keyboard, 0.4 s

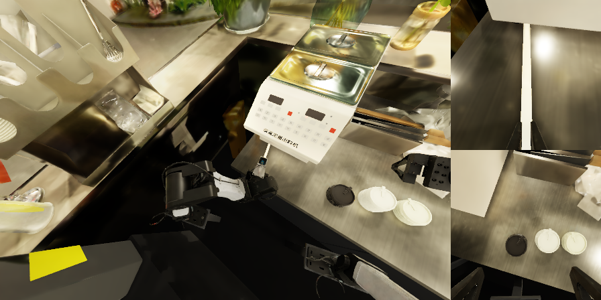R 425 410 118, 15 88 44, 95 -1 -31, 94. L 69 715 250, 29 61 74, 91 5 -40, 10. Camera 729, -13 88 46, 99 15 0

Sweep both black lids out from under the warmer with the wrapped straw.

L> d18 w35 q1 x10
